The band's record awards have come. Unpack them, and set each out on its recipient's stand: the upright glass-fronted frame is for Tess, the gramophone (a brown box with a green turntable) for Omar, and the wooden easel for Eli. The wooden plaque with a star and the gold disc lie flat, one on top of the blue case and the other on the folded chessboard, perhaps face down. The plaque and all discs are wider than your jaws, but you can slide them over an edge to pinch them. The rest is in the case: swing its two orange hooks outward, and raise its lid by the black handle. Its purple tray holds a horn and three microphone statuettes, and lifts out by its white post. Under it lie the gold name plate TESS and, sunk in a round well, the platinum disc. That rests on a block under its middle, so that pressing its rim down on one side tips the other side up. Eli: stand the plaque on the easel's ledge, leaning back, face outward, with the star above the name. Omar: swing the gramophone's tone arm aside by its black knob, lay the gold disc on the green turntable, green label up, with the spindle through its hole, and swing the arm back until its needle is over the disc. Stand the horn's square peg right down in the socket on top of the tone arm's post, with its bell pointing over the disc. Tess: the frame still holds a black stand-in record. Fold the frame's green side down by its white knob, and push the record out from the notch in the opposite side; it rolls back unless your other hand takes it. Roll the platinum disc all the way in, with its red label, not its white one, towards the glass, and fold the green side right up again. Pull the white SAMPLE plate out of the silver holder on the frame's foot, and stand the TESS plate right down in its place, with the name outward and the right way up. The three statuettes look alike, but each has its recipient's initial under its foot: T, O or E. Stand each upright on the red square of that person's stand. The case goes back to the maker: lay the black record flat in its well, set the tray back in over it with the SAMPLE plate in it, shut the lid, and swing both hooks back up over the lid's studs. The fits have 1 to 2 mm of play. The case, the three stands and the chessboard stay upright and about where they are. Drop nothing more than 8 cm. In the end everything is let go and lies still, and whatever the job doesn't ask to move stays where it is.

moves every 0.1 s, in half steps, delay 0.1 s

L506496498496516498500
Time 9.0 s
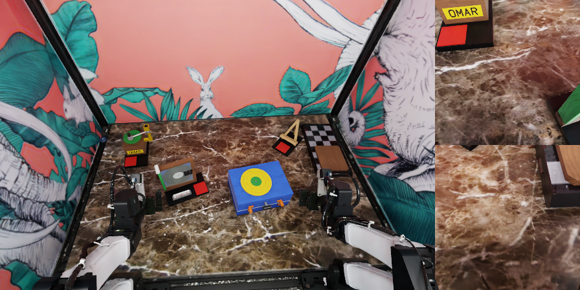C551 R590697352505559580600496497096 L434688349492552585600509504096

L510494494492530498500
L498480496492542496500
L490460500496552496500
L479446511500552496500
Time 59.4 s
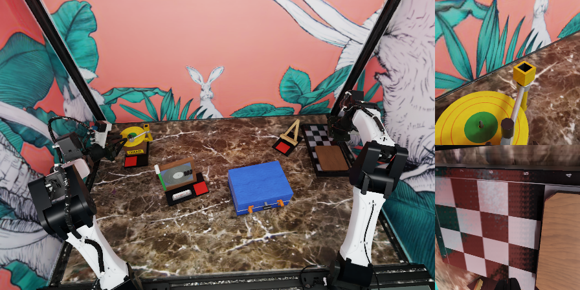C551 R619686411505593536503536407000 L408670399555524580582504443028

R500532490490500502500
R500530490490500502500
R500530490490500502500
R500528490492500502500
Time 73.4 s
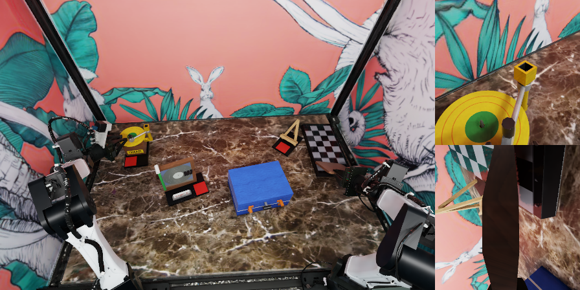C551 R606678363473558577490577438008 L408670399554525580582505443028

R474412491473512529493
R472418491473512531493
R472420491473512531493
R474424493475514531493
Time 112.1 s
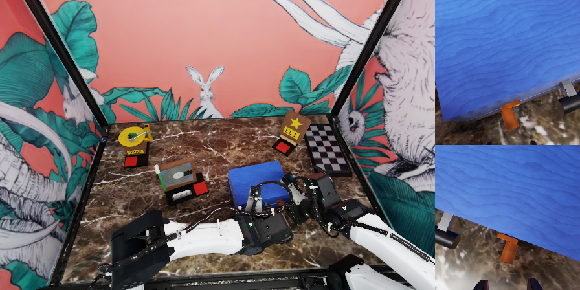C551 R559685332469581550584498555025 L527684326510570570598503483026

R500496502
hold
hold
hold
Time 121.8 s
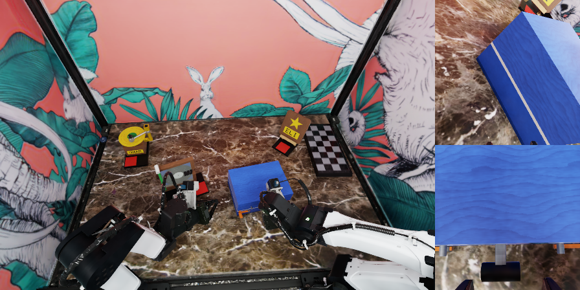C551 R544688330489577563598497521046 L497690339567536565569438463027

R483510513502492504500
R486510509500492504500
R486510505500494504500
R486510503498494504500
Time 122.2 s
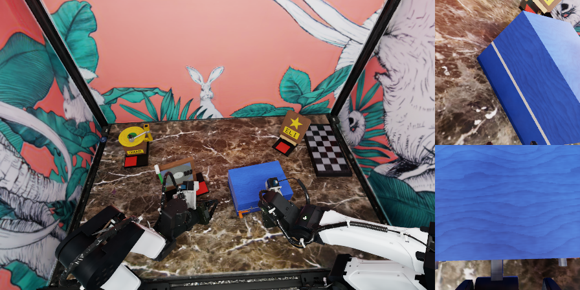C551 R545690333490576564598496520046 L497690339567536565569438463027

R486506501498494504500
R486504499498494504500
R486500497498494504500
R486500497498492504500
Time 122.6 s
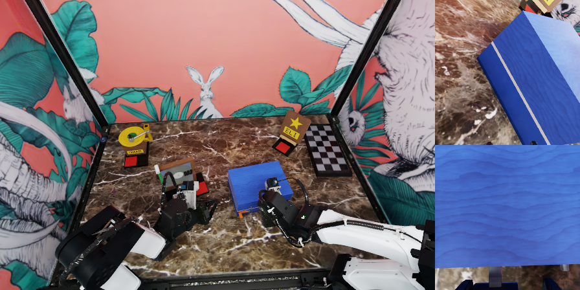C551 R545691333490576564598496520046 L497690339567536565569438463027

R486500497498492504500
R486500497498494504500
R488500497500494504500
R490500500
R494500500
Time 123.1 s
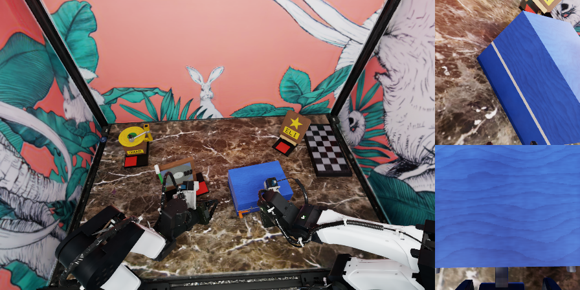C551 R543691333488577563598497521046 L497690339567536565569438463027

hold
hold
hold
hold
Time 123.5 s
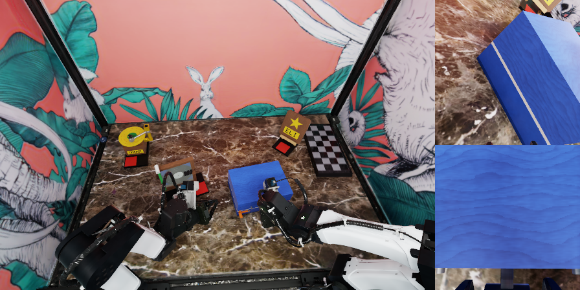C551 R543691333487576563597498523046 L497690339567536565569438463027

R500498500500500500477
R500498500500500500477
R500498500500500500487
R500498500500500500495
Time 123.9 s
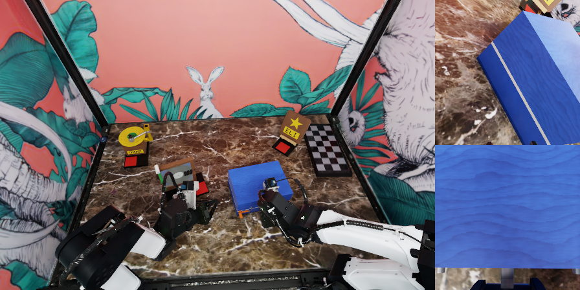C551 R543691333487577563597498523028 L497690339567536565569438463027

R500498500500500500495
R500498500500500500495
R504464504498500496505
R506430510494498494500
R503412522496498494500
R499410528
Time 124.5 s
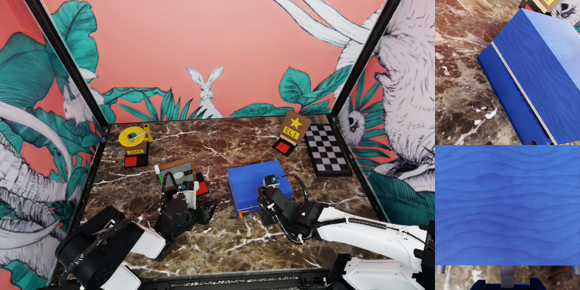C551 R543687334487578562597498523028 L497690339567536565569438463027

R496420534
R496426540
R494432544496496496500
R492436548498496498500
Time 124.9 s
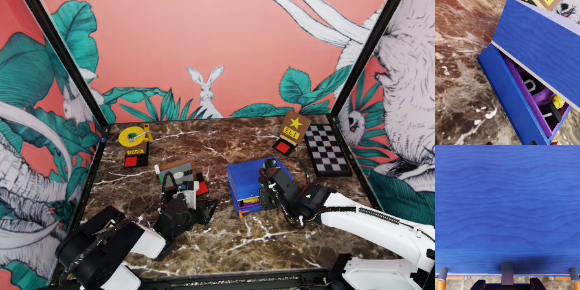C551 R541674341487577562597498523028 L497690339567536565569438463027

R489438556
R487440559
R487446567
R485450569
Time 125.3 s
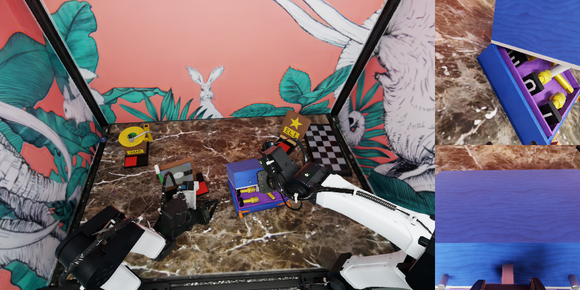C551 R539665350487577562597498523028 L497690339567536565569438463027

R485458573502498500500
R485462575
R482470579
R482474583
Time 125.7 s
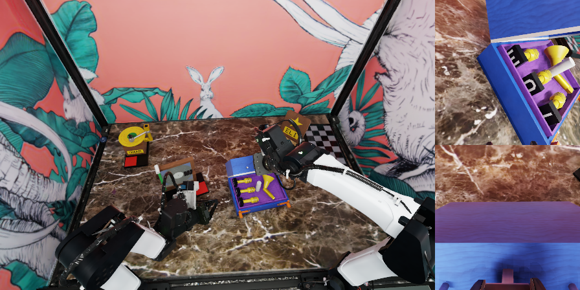C551 R537659362487577562597498523028 L497690339567536565569438463027

R482482585
R482488583
R482496583
R482500585502498500500
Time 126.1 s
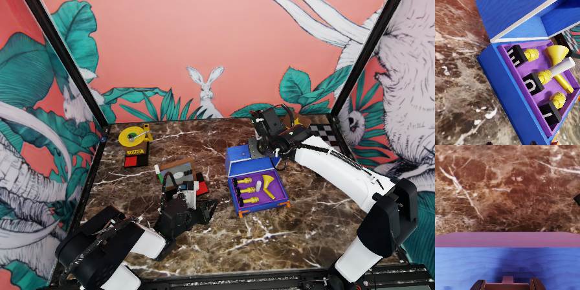C551 R534658375487577562597498523028 L497690339567536565569438463027

R487500567
R490498550504500502500
R495496530
R495494526
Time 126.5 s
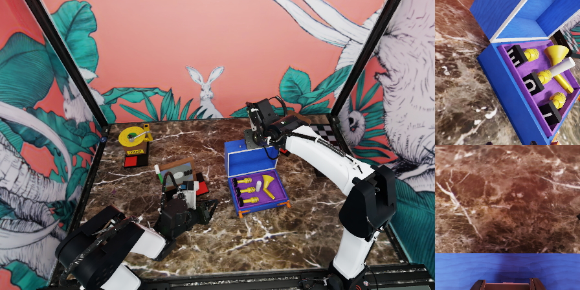C551 R532659384487577562597498523028 L497690339567536565569438463027

R495500522
R497506518
R497504514502500500518
R497504514502500500518
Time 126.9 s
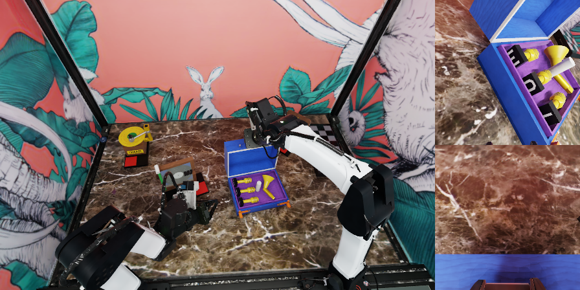C551 R532659385487577562597498523031 L497690339567536565569438463027

R499504514502500500512
R499504514
R499504514
R497504512
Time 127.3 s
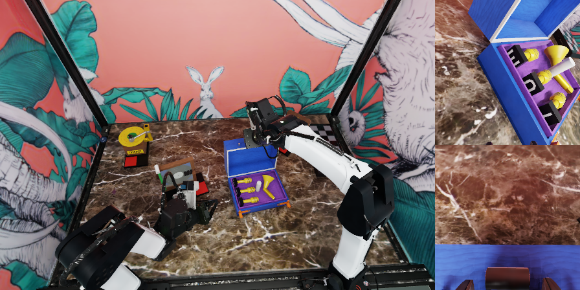C551 R532660385487577562597497523045 L497690339567536565569438463027

R501472488
R502436464
R504426458504502502500
R510424460506502504500
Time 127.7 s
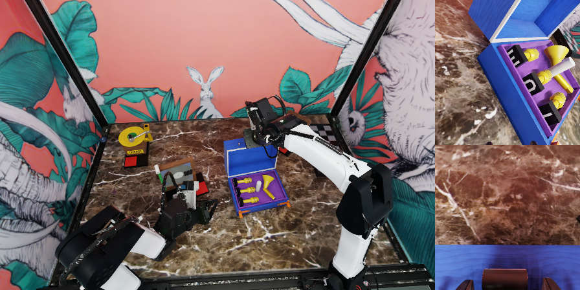C551 R532659385488578561597497523045 L497690339567536565569438463027

R515446437500504504500
R518468419494504502500
R515482427492504500500
R516498421492502500489
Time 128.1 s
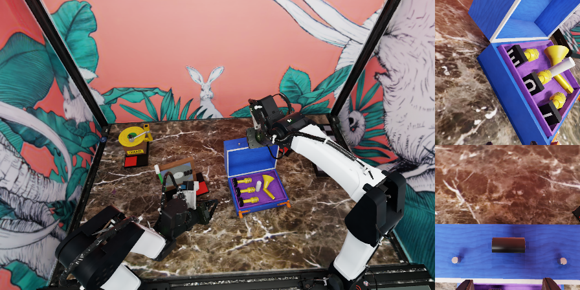C551 R533653378486578561597498524045 L497690339567536565569438463027

R518506419492504500489
R516522415494504502493
R507522424500504506500
R507534436502504508500
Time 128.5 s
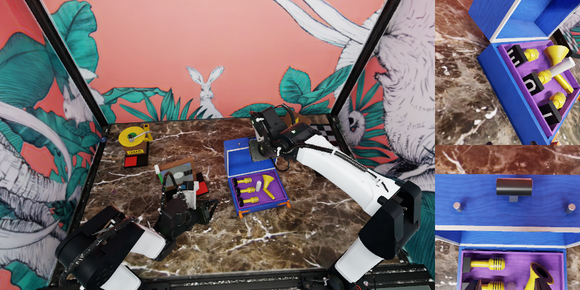C551 R535657367487582556597498525034 L497690339567536565569438463027

R504540446502504508500
R504544454502504506500
R502544456502504506500
R504540458502504504500
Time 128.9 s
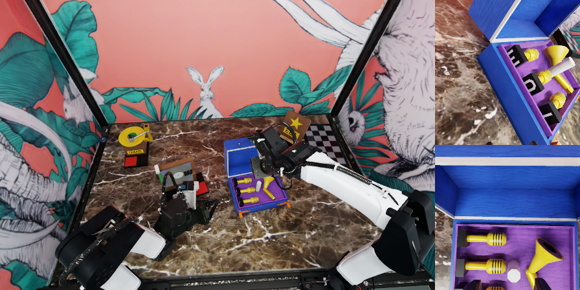C551 R536668357487584553597499526034 L497690339567536565569438463027

R506532462502504504500
R505520470504504504500
R503504482506504504500
R506502490504506504500
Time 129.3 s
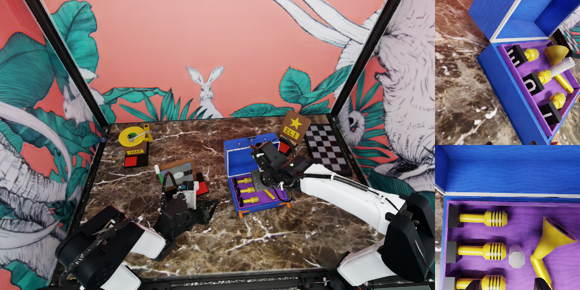C551 R537676352487585550597499526034 L497690339567536565569438463027

R508502496502506502500
R512508497500506500500
R514512495498506498500
R512516495498506498500
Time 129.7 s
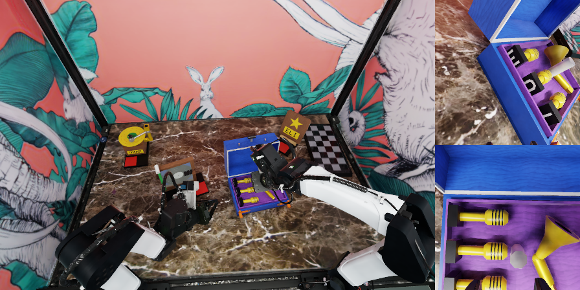C551 R537677351486585551597500526034 L497690339567536565569438463027

R514520495496506496500
R516524497494506496500
R518526497494506496500
R516520495496506496500
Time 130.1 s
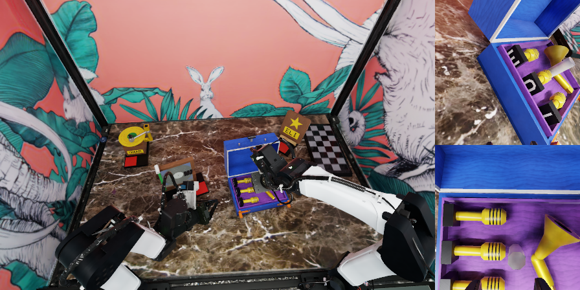C551 R537679352488586550597499525034 L497690339567536565569438463027

R510514492
R508510492
R508508492
R508508492
R508510492
R508508492
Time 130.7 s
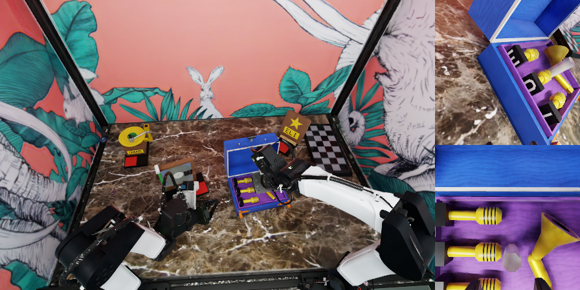C551 R538680352489586549597499524034 L497690339567536565569438463027

R506504494
R504500498
hold
hold
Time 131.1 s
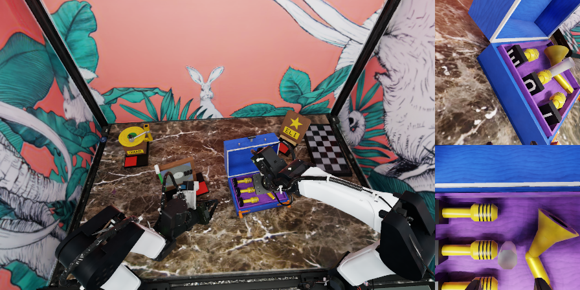C551 R539681351490587549597498523034 L497690339567536565569438463027

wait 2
R494514508500496502500
R489526514
R485530515502494502500
R485534517500494502500
